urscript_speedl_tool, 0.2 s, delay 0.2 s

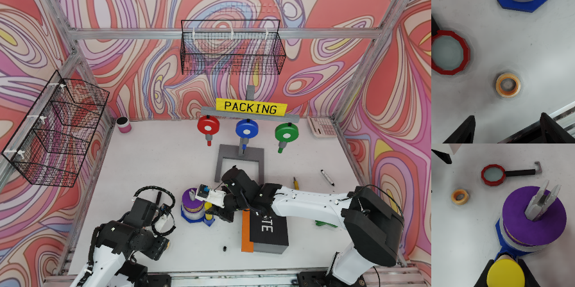R -21 759 330, -71 69 12, 16 0 99, 24. L -191 794 231, 12 97 23, 87 0 -48, 67. Camera 872, 0 78 63, 100 0 0

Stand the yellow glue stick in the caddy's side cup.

speedl(in_tool([-0.035, 0.000, 0.035, 0.00, 0.00, 0.00]), a=5) # right
rq_move(255) # right
speedl(in_tool([0.000, 0.000, 0.000, 0.00, 0.00, 0.00]), a=5) # left
rq_move(79) # left
